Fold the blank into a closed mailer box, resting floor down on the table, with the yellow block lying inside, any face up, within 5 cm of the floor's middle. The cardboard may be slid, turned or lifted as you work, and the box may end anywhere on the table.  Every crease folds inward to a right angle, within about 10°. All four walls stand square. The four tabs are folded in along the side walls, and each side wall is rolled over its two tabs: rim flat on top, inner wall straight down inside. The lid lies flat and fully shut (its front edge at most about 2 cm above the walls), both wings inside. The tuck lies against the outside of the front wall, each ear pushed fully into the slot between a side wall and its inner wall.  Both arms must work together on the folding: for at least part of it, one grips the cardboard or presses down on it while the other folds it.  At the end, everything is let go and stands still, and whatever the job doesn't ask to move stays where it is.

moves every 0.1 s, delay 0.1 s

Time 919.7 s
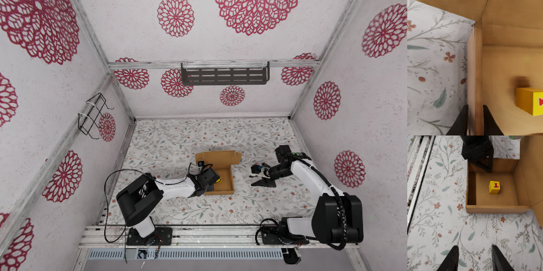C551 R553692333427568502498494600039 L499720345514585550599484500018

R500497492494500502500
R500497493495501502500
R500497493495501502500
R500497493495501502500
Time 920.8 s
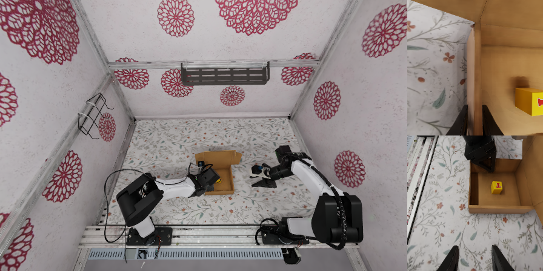C551 R553691333427568501497496600039 L499720346514585551599483500018

R500498495496501501500
R500498495496501501500
R499498495496500501500
R499498495496500501500
R499498495496500501500
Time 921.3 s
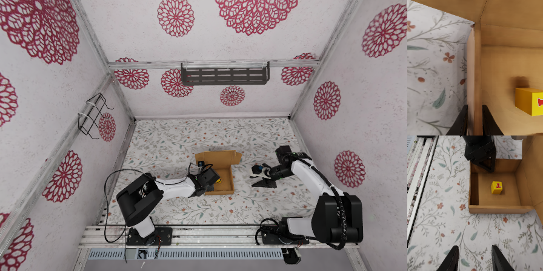C551 R553691332426568501498496600039 L499720346514585551599483500018

R499498495496500501500
R499498496496500501500
R499499496497501501500
R499499497
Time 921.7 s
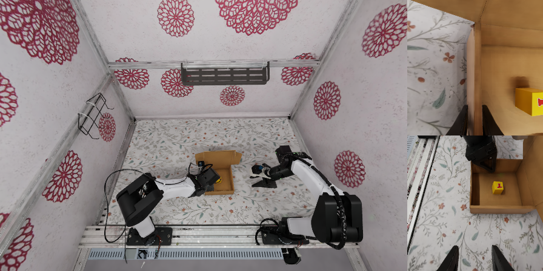C551 R553691332426568500498497600039 L499720346514585550599483500018

R499499497
R499499497
R499499497
R499499497
R500499497
R500499497
R500500497
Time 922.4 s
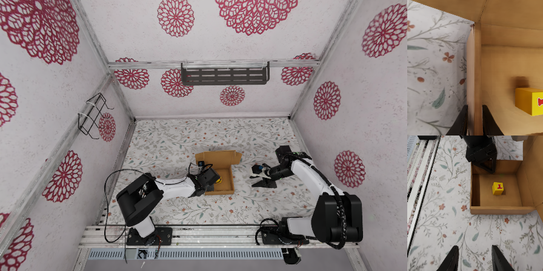C551 R553691332426567500498498600039 L500720346514585550599483500018

hold
hold
hold
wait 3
L500500499501500502500
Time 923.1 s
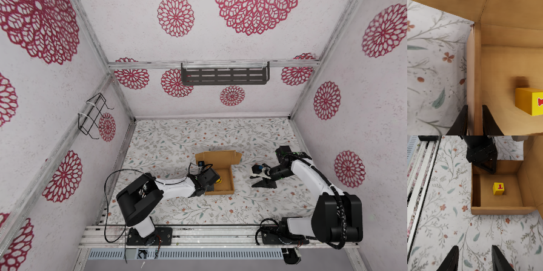C551 R553691332426567499498499600039 L500720346514585550599483500018

L499500499501500504500
L498499500502499506500
L497499500502499508500
L495499500502499508495
L493499500502499508495
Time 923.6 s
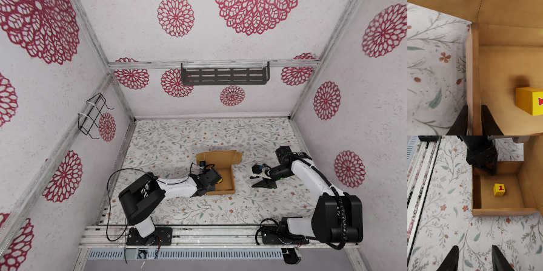C551 R553691331426567499498499600039 L501720346512585551599486499017

L492499500501499509493
L492499499501499509495
L492498499501499509500
L491499498501499509500
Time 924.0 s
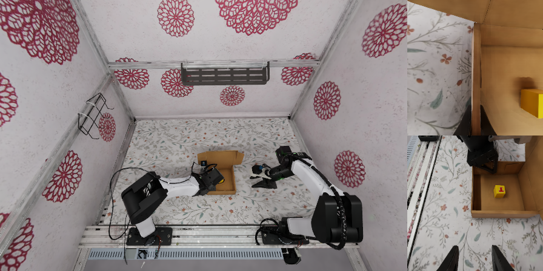C551 R553691331426567499498499600039 L501720346508586551600491500009

L491499499501499508500
L491500499501499507500
L491500499501499506500
L491500499501499505500
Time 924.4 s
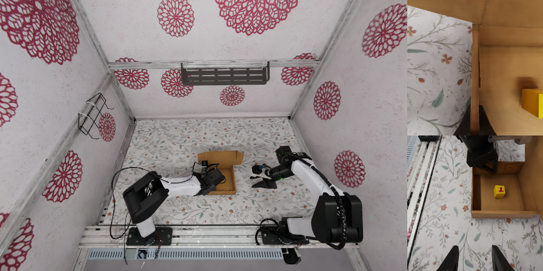C551 R553691331426567499498499600039 L501720346506586551600493499008

L491500499501499505500
L492500499501499505500
L492500499501499505500
L491500499501499505500
L492500499501499505500
L492500499501499505500
L491500499501499505500
L492500499501499505500
L492500499501499505500
L492500499501499505500
L491500499501499505500
L492500500501499505500
L492500500501499504500
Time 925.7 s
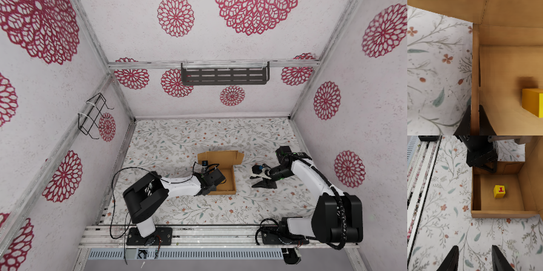C551 R553691331426567499498499600039 L500720346505586551600494499008

L493501500501499504500
L493501499501499504500
L493501499501499504500
L493501499501499503500
L493501499501499503500
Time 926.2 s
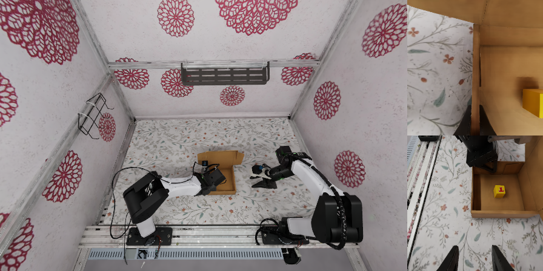C551 R553691331426567499498499600039 L500719346505586551600495500008

L493501499501499503500
L493501499501499503500
L493501499501499503500
L493501499501499503500
L494501499500499504500
L495501499500500504500
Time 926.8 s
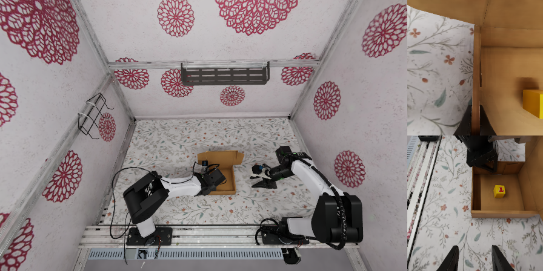C551 R553691331426567499498499600039 L500719346504585552600496500008

L496501499499500504500
L498501499499500504500
L500501500499500504500
L501501500499500504500
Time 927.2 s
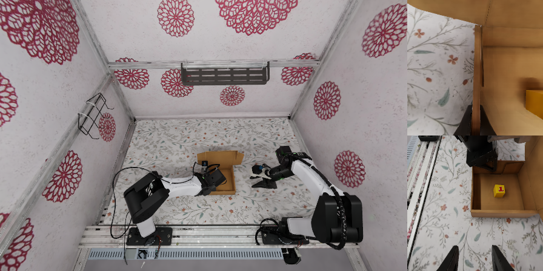C551 R553691331426567499498499600039 L499719346501585552600499500008

hold
hold
hold
hold
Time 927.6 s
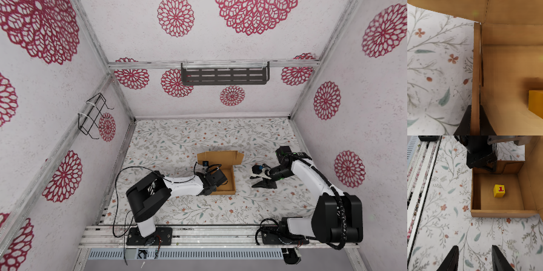C551 R553691331426567499498499600039 L499720346499586552600501500008

hold
hold
hold
hold
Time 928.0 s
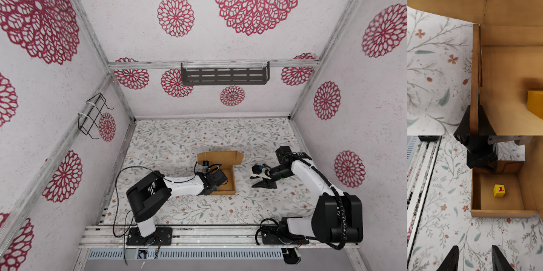C551 R553691331426567499498499600039 L499720346498586552600502500008

hold
hold
hold
hold
hold
hold
hold
L502500500500501500500
L502500500
L503500500500502500500
L503500500
L504500500
L504500500
L503500500
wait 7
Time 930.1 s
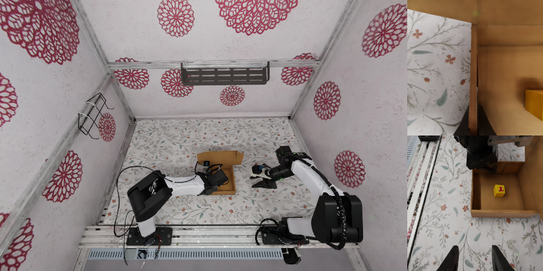C551 R553691331426567499498499600039 L500720346499586552600502500008

hold
L501500500500501499532
L501500500500501499532
L501500500500501499517
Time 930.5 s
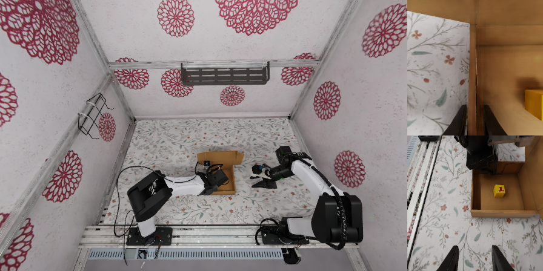C551 R553691331426567499498499600039 L500720346499585552600502499031

hold
hold
L499501498
L498501498
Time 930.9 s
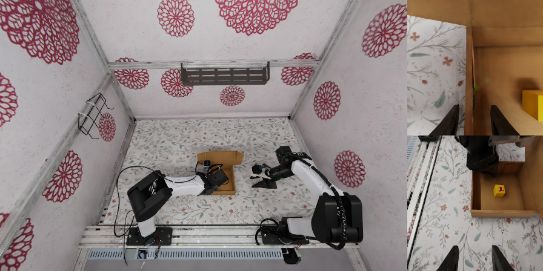C551 R553691331426567499498499600039 L501719346500585552600502498040

L498501498
L495501498499499500532
L493500498499499500532
L490500498499499500517
L487500498
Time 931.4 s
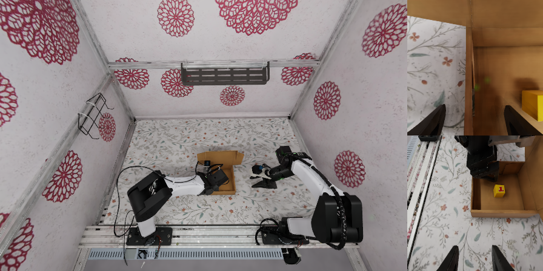C551 R553691331426567499498499600039 L501720346500585552600502498071

L485500498499500500521
L485497498500500499521
L488495500500499498511
L488495501
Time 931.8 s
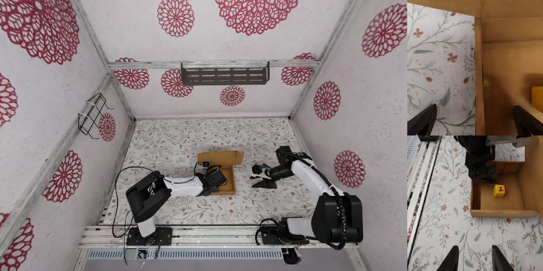C551 R553691331426567499498499600039 L498721345499586552600503496091

L488496501
L487496501
L486496501
L486495501
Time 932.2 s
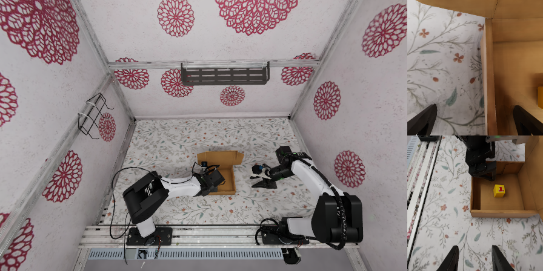C551 R553691331426567499498499600039 L496720345499586552600503497091

L487496500
L490496500
L493497500
L494497500
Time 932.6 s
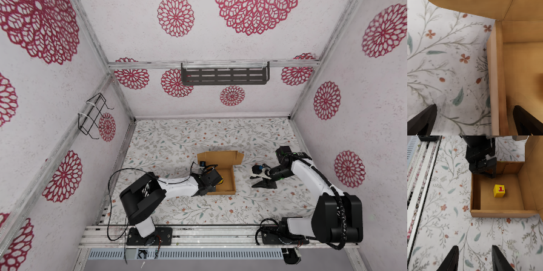C551 R553691331426567499498499600039 L494720345499586552600503496091

L493497500
L493498500
L493498500
L493497500
L493497500
L493497500
L493497500
L493497500
L493497500
L495497501
L497499500
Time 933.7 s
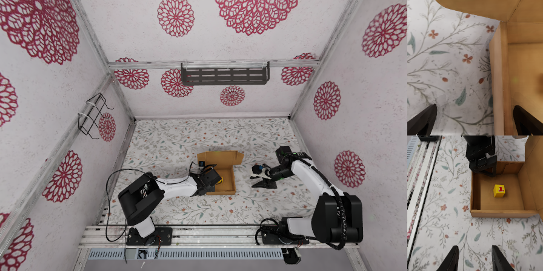C551 R553691331426567499498499600039 L493719345500586552600502497091

hold
hold
hold
hold
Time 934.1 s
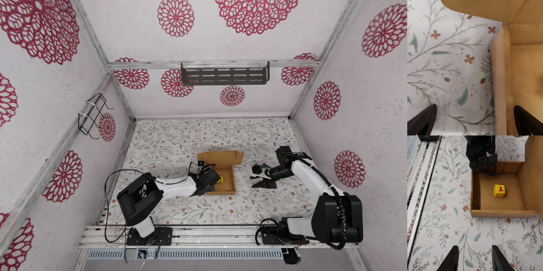C551 R553691331426567499498499600039 L493719345500586552600502498091

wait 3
L500493498501500500500
L500487495
L499482493502500500500
L499481490
L497482489502500499500
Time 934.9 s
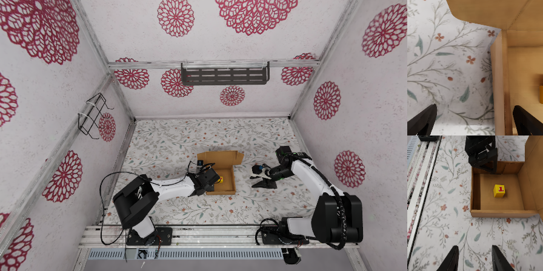C551 R553691331426567499498499600039 L492716345502585553600500498091

L497482488502499496500
L496482488502499494500
L495485487501499493500
L492492489499500491495
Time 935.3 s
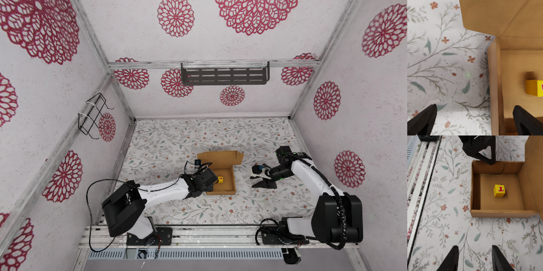C551 R553691331426567499498499600039 L492709343507583555600493498091

L489498490497501489495
L487500493496501487492
L488499497496501485492
L492497499496503484492
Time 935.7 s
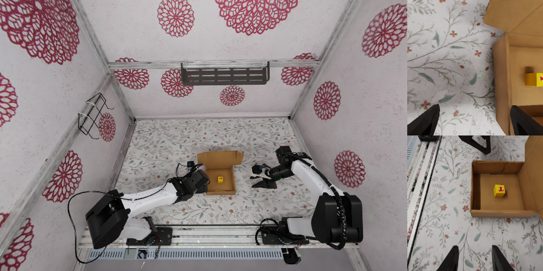C551 R553691331426567499498499600039 L486707339515583554598482500083

L494497498496504484492
L501501499497505485492
L508506499497506485492
L513510499498506485492
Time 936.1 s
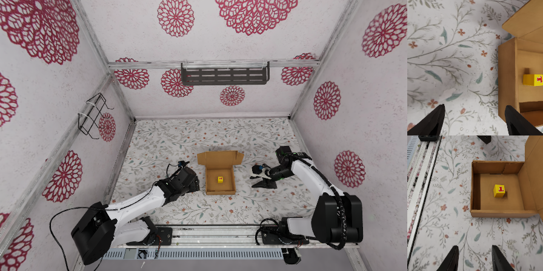C551 R553691331426567499498499600039 L482707339527582551595467502071

L514509501498505485492
L515506503499505484492
L515503505500504483492
L515504504500504483492
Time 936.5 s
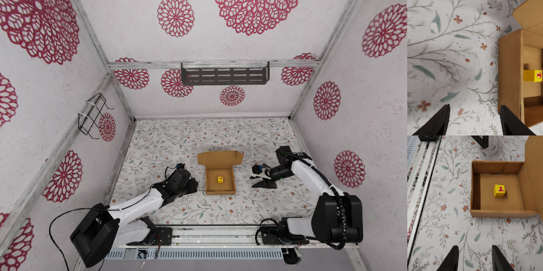C551 R553691331426567499498499600039 L482712338538580547590456502059

L515505503500505484492
L518504504500505485492
L520504505500504485492
L522504505500504486492
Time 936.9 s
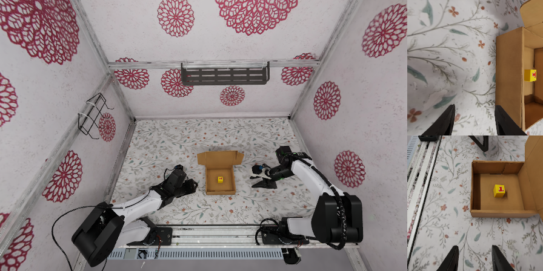C551 R553691331426567499498499600039 L484715339549575545584445501048

L522504505500503486492
L521502506500503486492
L519501506500502487492
L517499506501502488492
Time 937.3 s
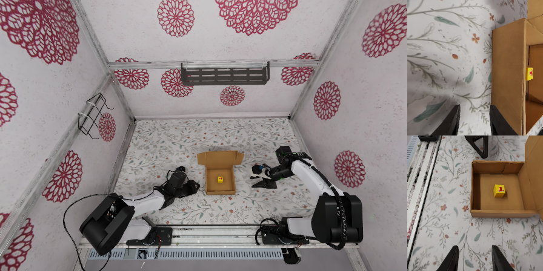C551 R553691331426567499498499600039 L488718339557571542578437501036

L516499505501502489492
L515499505501502490492
L514500505500502490492
L512499504500502492492
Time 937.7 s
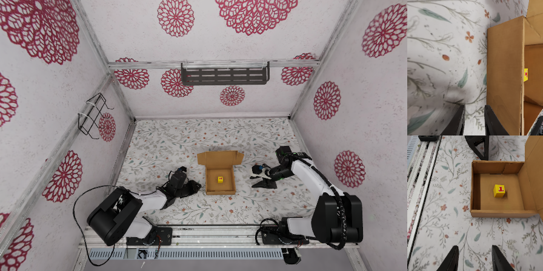C551 R553691331426567499498499600039 L491720339563566541572431500024

L509498503500501494492
L508497502501501495492
L506499501500501496493
L505500500500501497494
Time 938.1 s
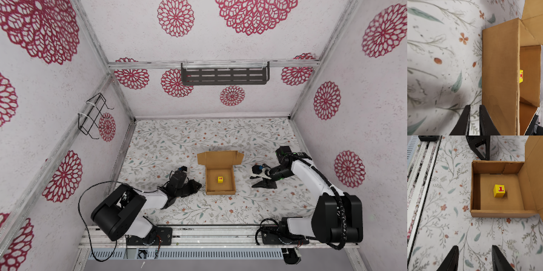C551 R553691331426567499498499600039 L493719340566563541569428500012

L504501500499501498495
L504501500499501499495
L504501500
L504501500
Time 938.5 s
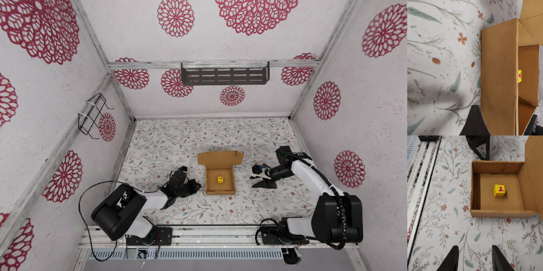C551 R553691331426567499498499600039 L493719340566562541569427500000

L504501500
L504501500
L504501500
L504500501
L504497502
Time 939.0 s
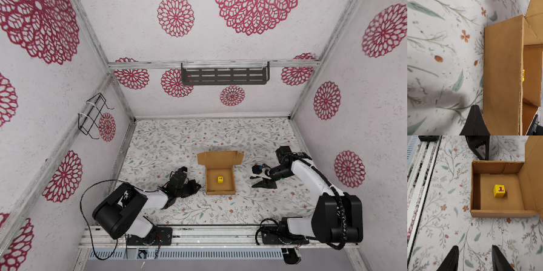C551 R553691331426567499498499600039 L493720340566563540569428501000

L504496502
L504496503
L504496503
L504496503
R503511509500500501495 L500492502503500501500
R507522519500501503495 L496489501503499503500
R509533527500501504492 L492486501504499506500
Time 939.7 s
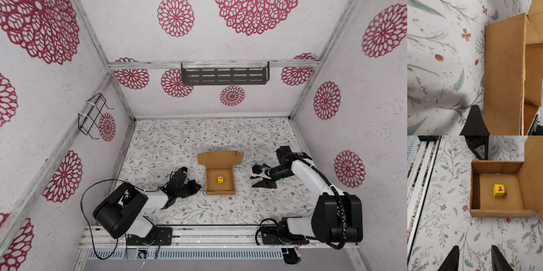C551 R553692332426567500499500600036 L493720339566564540569428501000

R506528522501500504492 L493487501504499506500
R495528514504499503492 L488488501504498509500
R485529508505498502492 L483489499503497513500
R479537506503499502492 L486486497504497516520
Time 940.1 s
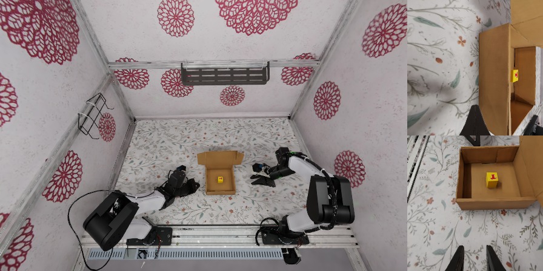C551 R555701337424565500501502600025 L490716340563564543571430500000

R475540507502499501492 L492484496505497519520
R478532510503501501492 L495487494504497522513
R481522511504502501492 L492490495503496523500
R483515512504502501494 L489490496504494524500
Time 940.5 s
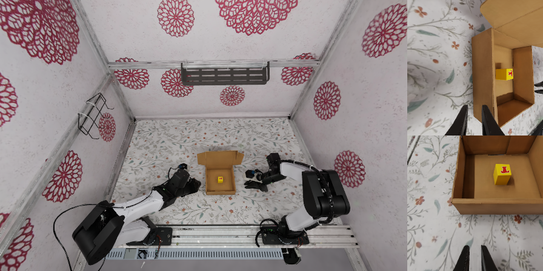C551 R549713336424565498499502600013 L491709339554570547580440497019

R483515510502502501495 L487489497505494524500
R483516507501501501495 L491492497505494522520
R483517505500501501495 L493496499505494521520
R486512504 L496501499504494521511
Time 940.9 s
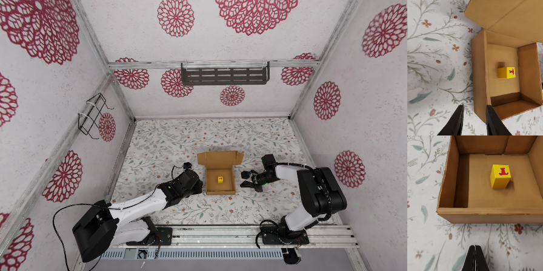C551 R544717338424565500500500600001 L492705337540576551590456495034

R488508504 L497503499504494521500
R489504505 L498500500505494520500
R490504503 L498498501506494519500
R492505502 L498497502506495519500
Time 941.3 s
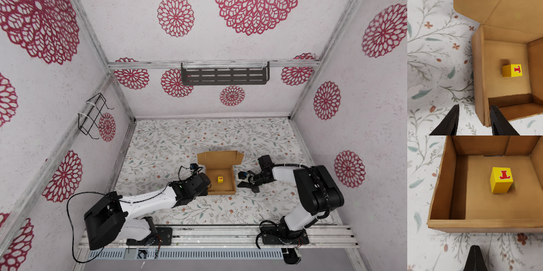C551 R541719338423564500500500600000 L495706336526580554596472495039

R495505501 L498497501506495519500
R497505501 L497498501505496519500
R498505500 L496500501504496519500
R498505500 L495501502503496519500
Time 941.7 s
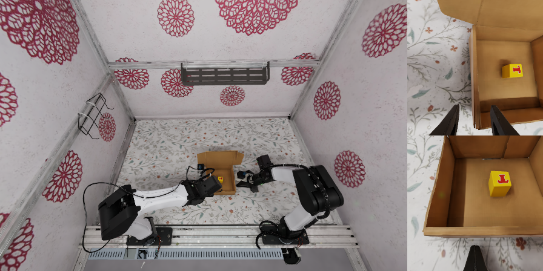C551 R540718339423564501501500600000 L499706336514581557599486495039

R498506499 L495502502503497519500
R498506499 L495501501503498519500
R498506499 L495501500503498519500
R498505499 L492499500503498515500
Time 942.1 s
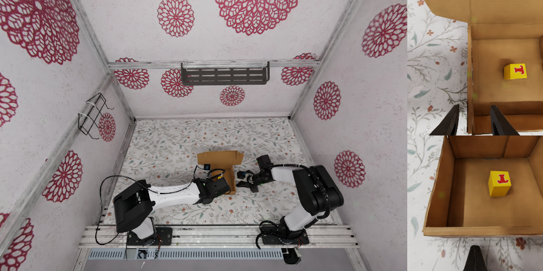C551 R540718339423564501501500600000 L502708336502582557600500496039

R498505499 L489498500503498512500
R499505500 L487496500503498509500
R499504500 L489496501503499507500
R499504500 L491496501503499506500
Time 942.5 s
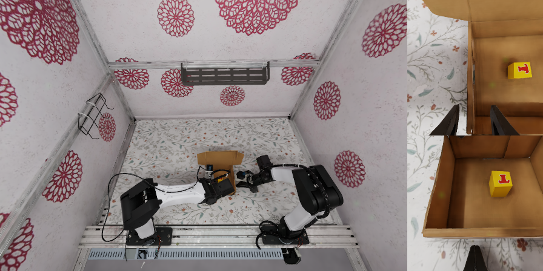C551 R540719338423564501501500600000 L501709336496582557600507497039

R499504500 L492496501503499506500
R500504500 L492499503502499506500
R500504500 L493503505502499506500
R499504500 L493506507501499506500
R500504500 L494507507501500505500
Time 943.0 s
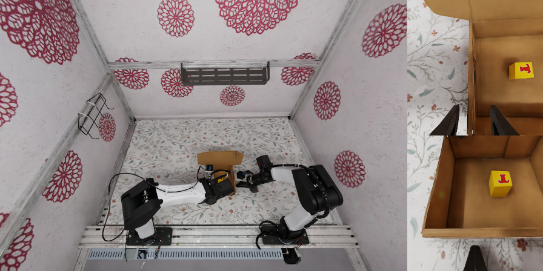C551 R540719339423564501501500600000 L501709336495582557600508497039

R500504500 L494504507501500504500
R500503500 L493504507501500504495
R499503500 L492506506501500505495
R500503500 L492507505501500505494
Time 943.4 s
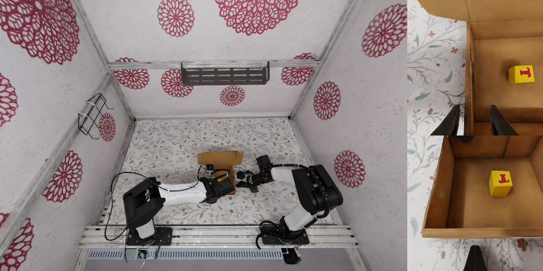C551 R540719339423564501501500600000 L502710338496582558600507498037

R500503500 L491509505500500506500
R499503500 L490510505500500506500
R499503500 L489510504500500506500
R500503500 L489508502500500506500
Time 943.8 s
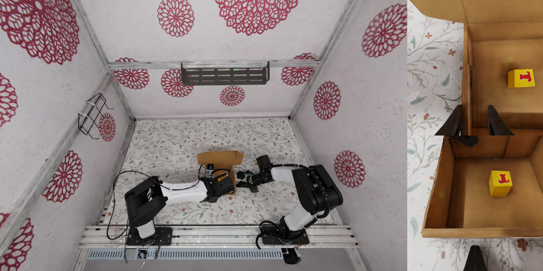C551 R540719339423564501501500600000 L503712339496581558600507498032

R500503500 L489506501500500506500
R500503500 L489505500500500506500
R499503500 L488505500500500506500
R499503500 L488505500500500506500
R500503500 L488505500500500506500
R500503500 L488505500500500506500
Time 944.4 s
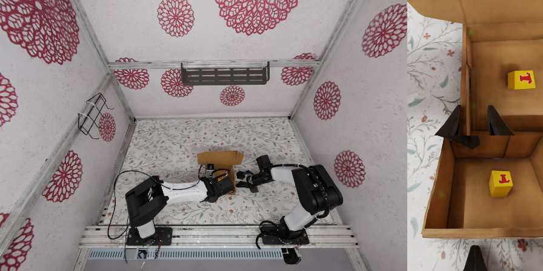C551 R540719338423564501501500600000 L503712340496581558600506497032

R500503500 L488505500500500506500
R500503500 L489504500500500506500
R500503500 L491503500500500505500
R500503500 L491503500500500505500
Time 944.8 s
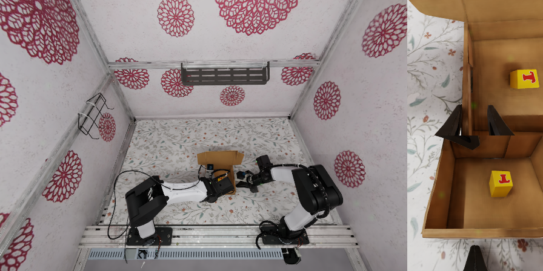C551 R540719338423564500501500600000 L502713339496581558600507497032

R500503500 L491503500500499505500
R500502500 L491503500500499505500
L491503500500499505500
L491502501500499505500
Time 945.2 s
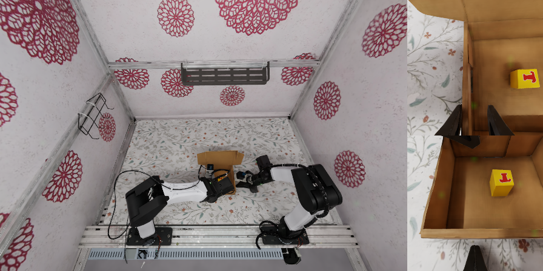C551 R540719338423564500500500600000 L502713339496581558600508497032

L491502501500499505500
L492501501500499504500
L493500501501500504500
L493500501501500504500
